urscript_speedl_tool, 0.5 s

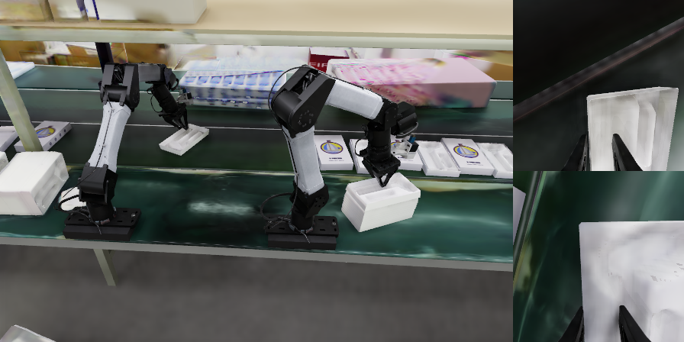R 355 622 804, 23 97 7, 32 0 -95, 33. L -290 682 1223, 37 93 5, 82 -31 -48, 26. Camera 710, 0 59 81, 100 0 0

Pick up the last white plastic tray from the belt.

speedl(in_tool([-0.004, 0.001, 0.016, 0.00, 0.00, 0.00]), a=5) # right
rq_move(177) # right
speedl(in_tool([-0.003, -0.004, 0.013, 0.00, 0.00, 0.00]), a=5) # left
rq_move(184) # left
